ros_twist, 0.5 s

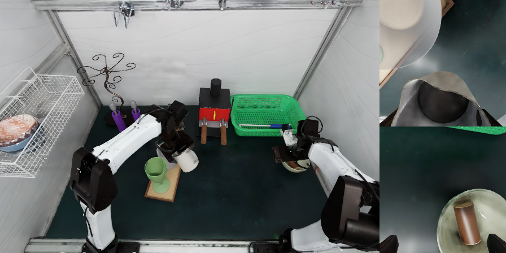R 355 -393 99, 43 -11 -89, 7 -98 16, 93. L 316 52 154, 0 -31 -95, 56 -79 26, 73. Camera -78 14 792, 65 1 -76, 1 -100 -1

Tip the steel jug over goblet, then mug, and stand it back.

right_twist: {linear: {x: 0.000, y: 0.000, z: 0.000}, angular: {x: 0.00, y: 0.00, z: 0.00}}
right_gripper: {position: 0.094}
left_twist: {linear: {x: 0.037, y: 0.058, z: 0.028}, angular: {x: -0.72, y: 0.41, z: 0.03}}
left_gripper: {position: 0.031}
